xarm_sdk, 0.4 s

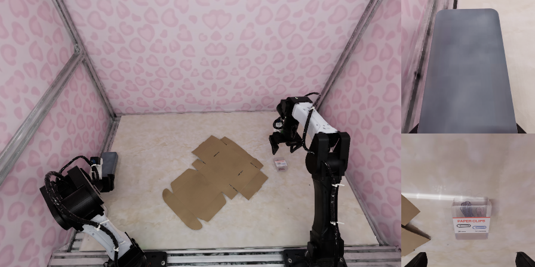R 416 -287 83, -18 -1 -98, 8 -100 0, 79. L 338 509 22, 77 5 -64, 4 -100 -4, 69. Camera -131 72 866, 64 1 -76, -1 -100 -2
right.set_servo_cartesian([415.9, -287.2, 82.9, -179.9, 10.4, 4.7])
right.set_gripper_position(715)
left.set_servo_cartesian([338.4, 509.3, 21.7, -176.4, -50.1, -0.7])
left.set_gripper_position(626)

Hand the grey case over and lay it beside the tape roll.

right.set_servo_cartesian([416.1, -287.2, 82.9, -180.0, 10.3, 4.6])
right.set_gripper_position(709)
left.set_servo_cartesian([333.5, 497.1, 11.9, -181.2, -49.9, 0.9])
left.set_gripper_position(251)
